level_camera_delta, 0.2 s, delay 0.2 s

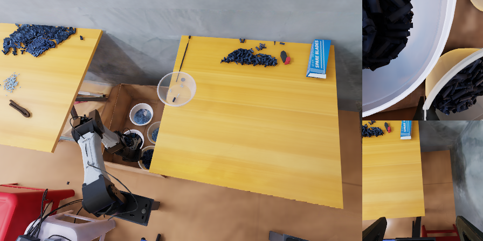R 406 410 111, 11 88 45, 97 1 -26, 92. L -377 1168 245, 25 97 -4, 97 -25 -6, 3. Camera 1221, -11 92 37, 99 12 0

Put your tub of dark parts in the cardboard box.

R500500500 L501499501501500500497
